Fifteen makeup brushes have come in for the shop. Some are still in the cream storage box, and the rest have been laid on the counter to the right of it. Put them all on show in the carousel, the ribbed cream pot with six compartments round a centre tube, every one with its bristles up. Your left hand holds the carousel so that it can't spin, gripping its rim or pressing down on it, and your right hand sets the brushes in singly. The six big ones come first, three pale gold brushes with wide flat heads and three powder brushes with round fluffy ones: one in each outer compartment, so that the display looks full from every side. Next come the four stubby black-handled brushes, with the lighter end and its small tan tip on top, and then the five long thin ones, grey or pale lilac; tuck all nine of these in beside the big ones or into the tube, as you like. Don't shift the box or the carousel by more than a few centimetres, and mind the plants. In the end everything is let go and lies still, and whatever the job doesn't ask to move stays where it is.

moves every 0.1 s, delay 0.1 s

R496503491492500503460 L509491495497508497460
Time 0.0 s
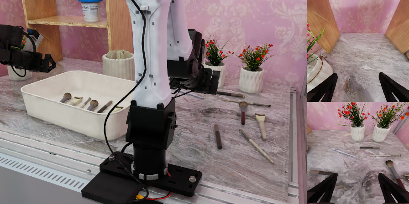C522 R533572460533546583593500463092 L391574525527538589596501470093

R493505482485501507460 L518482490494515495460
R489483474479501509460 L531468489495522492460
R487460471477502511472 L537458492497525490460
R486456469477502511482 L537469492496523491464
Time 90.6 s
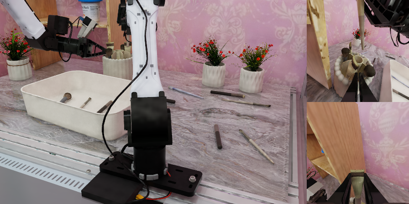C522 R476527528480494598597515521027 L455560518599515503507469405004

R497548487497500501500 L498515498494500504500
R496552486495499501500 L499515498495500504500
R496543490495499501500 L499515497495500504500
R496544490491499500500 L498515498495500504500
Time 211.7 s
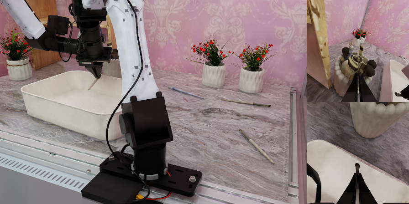C522 R457568481498590544600504497006 L455560518599515503508469405004

R520430532513488503495 L499514498495500503500
R526423539516487503495 L499514498495500503500
R522435531514490502495 L499514498495500503500
R524440530514490500495 L499514498495500503500
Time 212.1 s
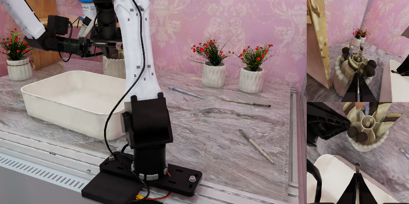C522 R463556489492586550600506505006 L455560518599515503508469405004

R525442530514488499495 L499514498495500503500
R527438537516487499495 L499514498495500503500
R532442540517489498495 L499514498495500503500
R523459529513492498495 L499514498495500503500
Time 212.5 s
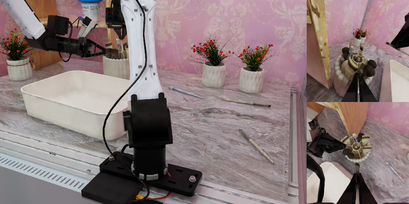C522 R473542499488580558599504514006 L455560518599515503508469405004

R510472517509493498495 L499514498495500503500
R502478509507495499495 L499514498495500503500
R499476509507496500495 L499514498495500503500
R502473511508497501495 L499514498495500503500
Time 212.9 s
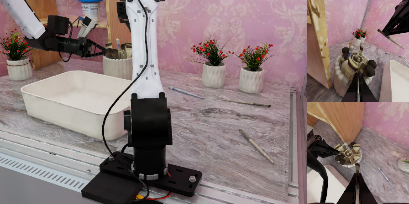C522 R479539504487579561598501519006 L455560518599515503508469405004

R502471512509498501495 L499514498495500503500
R502473510508499501495 L499514498495500503500
R502476508507499500495 L499514498495500503500
R500477507507499500495 L499514498495500503500
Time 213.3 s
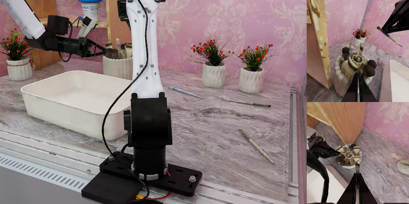C522 R479537506486578562598501521006 L455560518599515503508469405004

R500477506507499501495 L499514498495500503500
R500477506507500501495 L499514498495500503500
R500477506507500501495 L499514497495500503500
R500479505506500501495 L499514498495500503500
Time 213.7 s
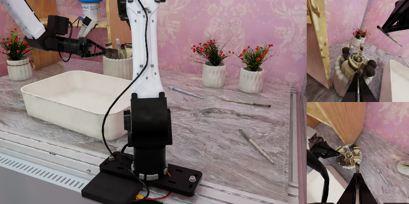C522 R479537506486577562598501521006 L455560518599515503508469405004

R501483504505500501495 L499514498495500503500
R501488502504500500495 L499514498495500503500
R500492501 L499514498495500503500
R499493501 L499514497495500503500
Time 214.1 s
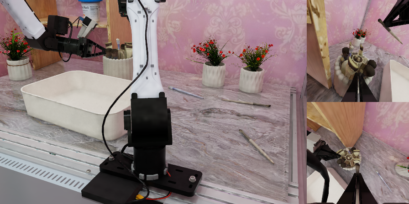C522 R480534507485575565598500521006 L455560518599515503508469405004

R499494500 L499514498495500503500
R499495499 L499514498495500503500
R500495499 L499514498495500503500
R500496498 L499514498495500503500
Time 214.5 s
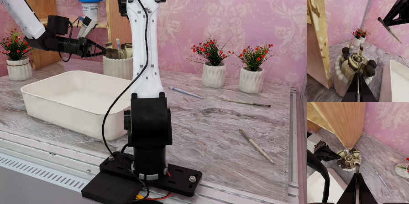C522 R480533508485574566598500522006 L455560518599515503508469405004

R500497498 L499514498495500503500
R500499498 L499514498495500503500
R501501499 L499514498495500503500
R501504499 L499514498495500503500
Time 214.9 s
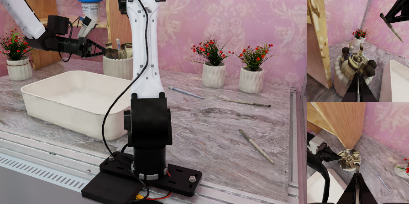C522 R480531507485573567598500522006 L455560518599515503508469405004

R501505499 L499514498495500503500
R500504499 L499514497495500503500
L499514498495500503500
L499514498495500503500
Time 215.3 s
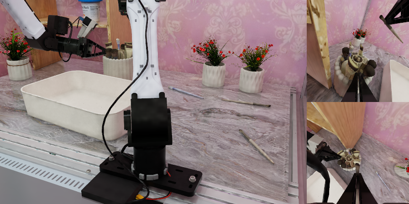C522 R480532507485574566598500522006 L455560518599515503508469405004

L499514498495500503500
R498492509508500502509 L499514497495500503500
R496483518516501503500 L499514497495500503500
R492477524523501504500 L499514498495500503500
R489470528529501505500 L499514498495500503500
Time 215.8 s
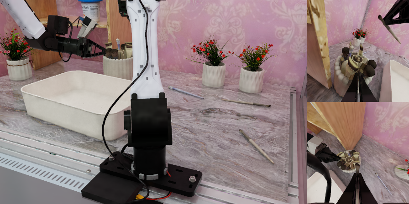C522 R479532509485568572598499522006 L455560518599515503508469405004

R487467529532501506500 L499514498495500503500
R484465530533501507500 L499514497495500503500
R483463530534501509500 L499514498495500503500
R484461530535501509500 L499514498495500503500
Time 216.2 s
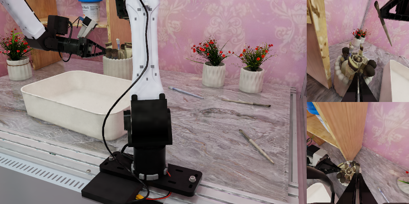C522 R476529516482547586598497522006 L455560518599515503508469405004

R485461527535501510500 L499514498495500503500
R485460526535501510500 L499514498495500503500
R484468526533501511500 L499514498495500503500
R484480527530500510500 L499514498495500503500
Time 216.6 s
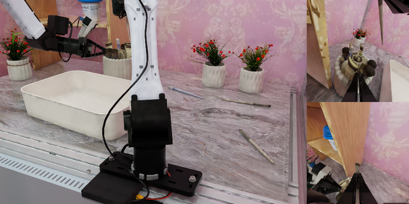C522 R472518523480516597598497521006 L455560518599515503508469405004

R485500525521500509500 L499514498495500503500
R488511521514499507500 L499514497495500503500
R493515512509500505500 L499514498495500503500
R496516505506500504500 L499514498495500503500
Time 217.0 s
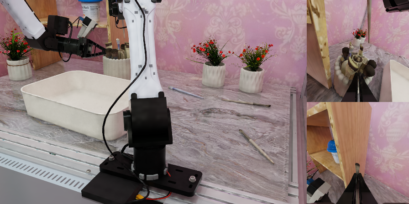C522 R468518528479499598598498521006 L455560518599515503508469405004

R498520500503500504500 L499514498495500503500
R499527499501500503500 L499514498495500503500
R500530498 L499514498495500503500
R501531498 L499514498495500503500
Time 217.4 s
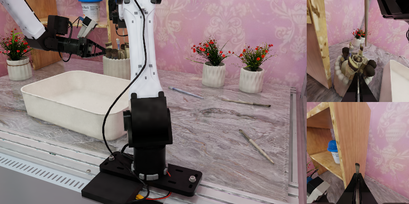C522 R469522527479494598598498521006 L455560518599515503508469405004

R501530498 L499514498495500503500
R502530498 L499514498495500503500
R502531497 L499514498495500503500
R502534497 L499514498495500503500
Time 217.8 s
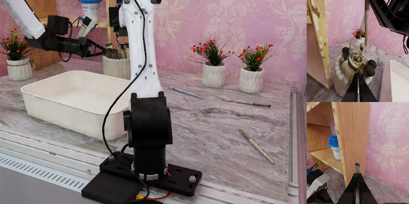C522 R469527525479493598598498521006 L455560518599515503508469405004

R502541495498499502500 L499514498495500503500
R501546494496499502500 L499514498495500503500
R500539496496499502500 L499514497495500503500
R501536496493500501500 L499514498495500503500
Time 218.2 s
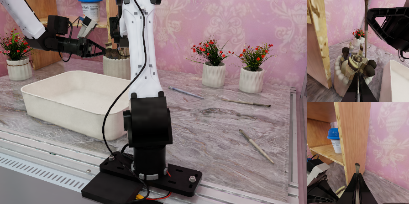C522 R470536522479496598598498521006 L455560518599515503508469405004

R501532496492500501500 L499514497495500503500
R501535494490500500500 L499514498495500503500
R501529496491500501500 L499514498495500503500
R501525496490500500500 L499514498495500503500
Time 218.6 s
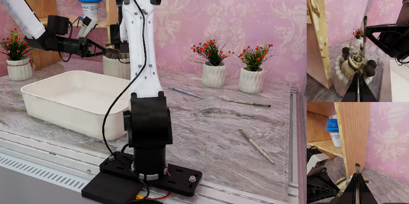C522 R470542520479501598598499521006 L455560518599515503508469405004

R501523495490500500500 L499514497495500503500
R501522494490499500500 L499514498495500503500
R501519493490500500500 L499514498495500503500
R501516494491500500500 L499514498495500503500
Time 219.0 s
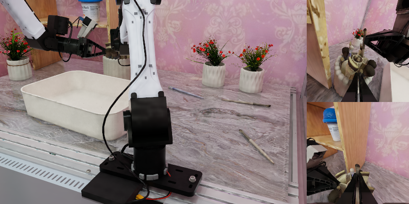C522 R470546518479507598598499521006 L455560518599515503508469405004

R502515493491500500500 L499514498495500503500
R502517493491500500500 L499514498495500503500
R502517494492500500500 L499514498495500503500
R501515496493500500500 L499514498495500503500
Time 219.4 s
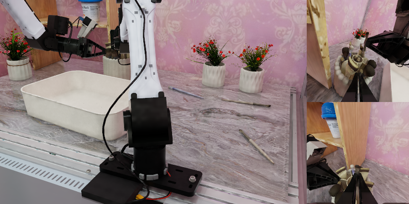C522 R470548517479512597598499521006 L455560518599515503508469405004

R501512497495500501500 L499514498495500503500
R501509498496500501500 L499514498495500503500
R501507498497500501500 L499514498495500503500
R501506498497500501500 L499514497495500503500
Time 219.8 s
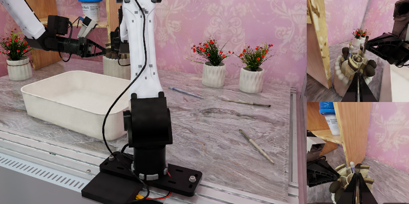C522 R470549516479514597598499521006 L455560518599515503508469405004

R501505498 L499514497495500503500
R501503499 L499514498495500503500
L499514498495500503500
L499514497495500503500
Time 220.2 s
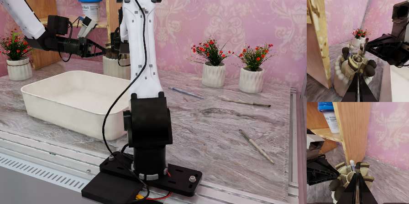C522 R471551516480516597598500521006 L455560518599515503508469405004

L499514498495500503500
L499514498495500503500
L499514498495500503500
L499514498495500503500
R499499500500500500514 L499514498495500503500
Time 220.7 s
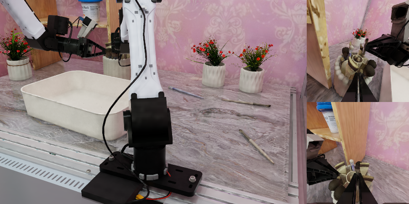C522 R471551516480517596598501521006 L455560518599515503508469405004

R499499500500500500509 L499514497495500503500
L499514498495500503500
R500498500 L499514498495500503500
R499498500 L499514498495500503500
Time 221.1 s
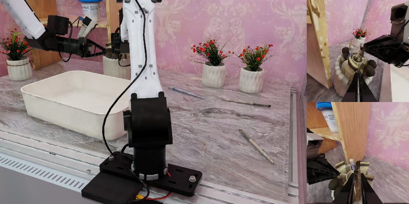C522 R471551516479517596598501521015 L455560518599515503508469405004

R499497500 L499514498495500503500
R500498500 L499514497495500503500
R504494495496500496500 L499514498495500503500
R508492489491500491500 L499514498495500503500
R518491484485500486500 L499514498495500503500
R528494482482500482500 L499514498495500503500
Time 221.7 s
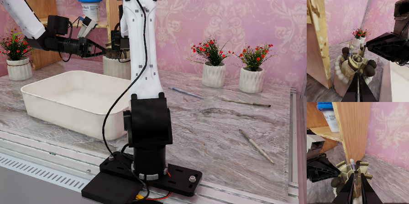C522 R472547513480523595598498521015 L455560518599515503508469405004

R536505485479500479500 L499514498495500503500
R539512487477499478500 L499514497495500503500
R538519487475498479500 L499514498495500503500
R537523486473497479500 L499514498495500503500
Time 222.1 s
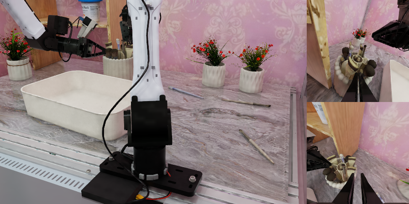C522 R483544510487539591597486520015 L455560518599515503508469405004

R536524486473495481500 L499514498495500503500
R536525486472494481500 L499514498495500503500
R535533486471493483507 L499514498495500503500
R534544486469492484507 L499514498495500503500
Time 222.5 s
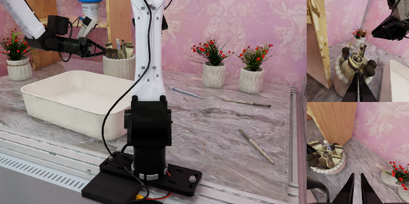C522 R497543507496560580593472525018 L455560518599515503508469405004

R532556485466490486500 L499514498495500503500
R531559484465489487500 L499514498495500503500
R528558484466488490500 L499514498495500503500
R525556483467486491500 L499514497495500503500
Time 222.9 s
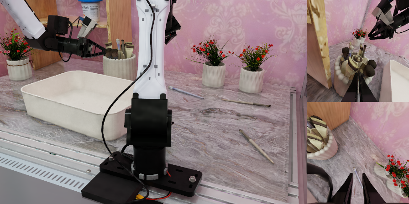C522 R509554506501579561587469539022 L455560518599515503508469405004

R520557482467485494500 L499514498495500503500
R517559481467483495500 L499514498495500503500
R513560480467482497500 L499514498495500503500
R508558479469483499500 L499514498495500503500
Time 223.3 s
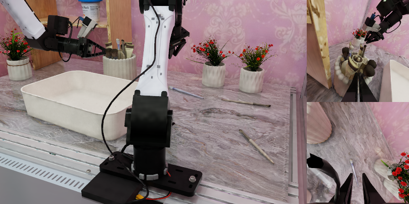C522 R516565506501592540579475555022 L455560518599515503508469405004

R504548479474486500500 L499514498495500503500
R500543479479488501500 L499514497495500503500
R499537481482490502500 L499514498495500503500
R500535485485492502500 L499514498495500503500
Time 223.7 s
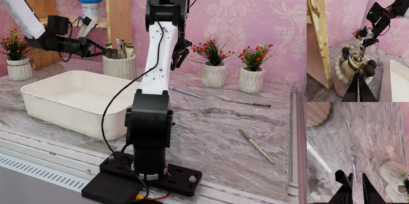C522 R518574505499597525573484567022 L455560518599515503508469405004

R501534487487493502500 L499514498495500503500
R500533486487494502500 L499514498495500503500
R499530487488495502500 L499514497495500503500
R499528490490496502500 L499514498495500503500
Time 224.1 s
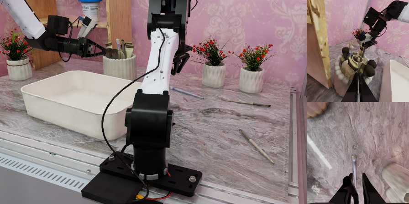C522 R518578505498598520570487570022 L455560518599515503508469405004

R499528490490497502500 L499514498495500503500
R499529490490497502500 L499514498495500503500
R500527491491497502500 L499514498495500503500
R499526488491497502500 L499514498495500503500
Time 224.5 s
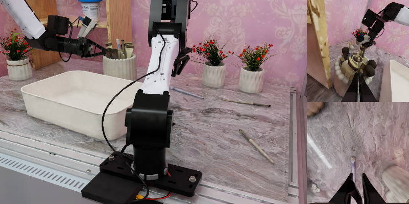C522 R519580506498598519569488571022 L455560518599515503508469405004

R499523487491498502500 L499514497495500503500
R499521488492498502500 L499514497495500503500
R499521488492498502500 L499514498495500503500
R499521488492498502500 L499514498495500503500
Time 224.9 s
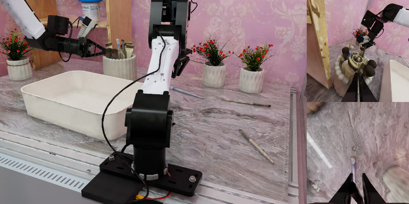C522 R518580506498598518569488571022 L455560518599515503508469405004

R499519490493498502500 L499514498495500503500
R499514493495499502500 L499514498495500503500
R499505497 L499514498495500503500
R498497500 L499514497495500503500
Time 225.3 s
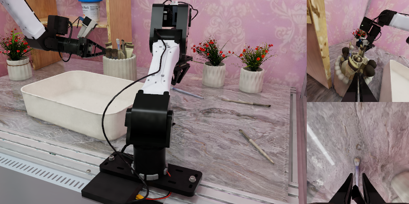C522 R519587502496599510568495573022 L455560518599515503508469405004

R499495502 L499514498495500503500
R499496501 L499514498495500503500
R500497501 L499514498495500503500
R500498501 L499514498495500503500
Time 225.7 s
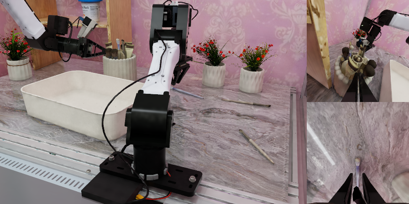C522 R518586503495599511568495573022 L455560518599515503508469405004

R500498501 L499514498495500503500
R500497501 L499514498495500503500
R500497501 L499514498495500503500
R500498501 L499514498495500503500
R500496501 L499514498495500503500
R500495502 L499514498495500503500
R500495502 L499514498495500503500
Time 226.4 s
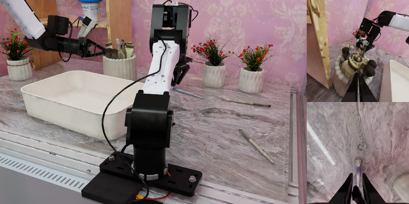C522 R518587502495599510568496573022 L455560518599515503508469405004

R500494502 L499514498495500503500
R500494502 L499514497495500503500
R501499503502500499500 L499514497495500503500
R502504505503499499500 L499514498495500503500
R502510503 L499514498495500503500
R503516501 L499514498495500503500
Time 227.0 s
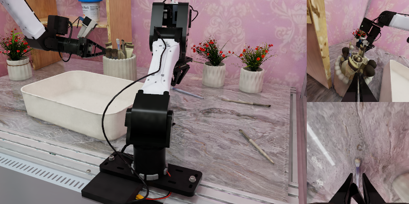C522 R518588503495599512568495573022 L455560518599515503508469405004

R503517500500500500500 L499514498495500503500
R503514502 L499514498495500503500
R503510503 L499514497495500503500
R502511500 L499514498495500503500
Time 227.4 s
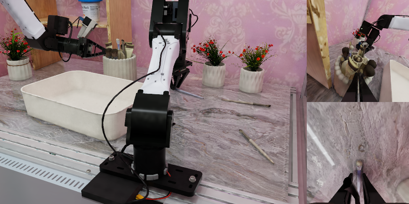C522 R518590502496599512568494573022 L455560518599515503508469405004

R502510498 L499514498495500503500
R502506498 L499514498495500503500
R502506498 L499514498495500503500
R502506497 L499514498495500503500
